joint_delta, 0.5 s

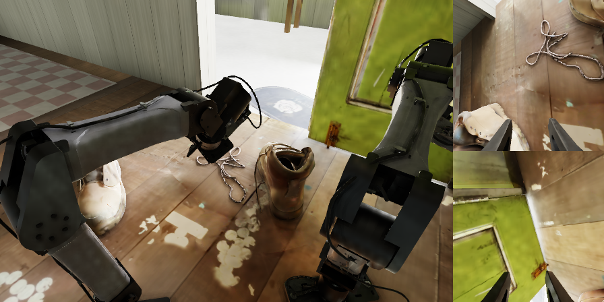R joints -44 61 75 -60 17 105, 174 -456 296, 29 -66 -70, -29 63 -72, 39. L joints -51 82 77 -51 -34 15, 298 16 238, 73 0 -69, -57 -56 -60, 40. Camera -260 44 639, 79 -11 -61, -13 -99 0

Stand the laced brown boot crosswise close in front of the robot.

R417525504428461469499 L411622634429468577501
